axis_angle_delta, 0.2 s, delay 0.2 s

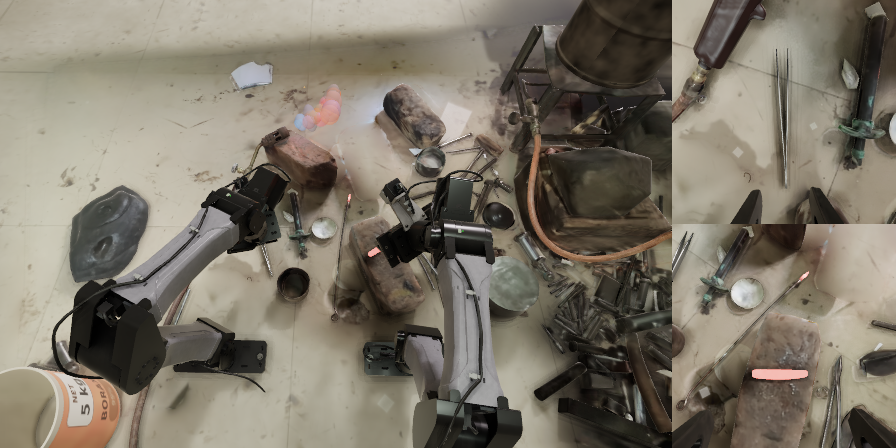R 229 -169 195, 47 33 -82, 58 -81 0, 91. L 252 138 126, 31 12 -94, 33 -94 -1, 34. Camera -104 -42 867, 46 0 -89, 1 -100 1

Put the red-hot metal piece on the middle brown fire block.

right position: -0.3 0.1 -0.1; rotation: -0.01 1.00 -0.03 1.0; gripper: 9.2
left position: 0.0 0.0 0.0; gripper: 3.4
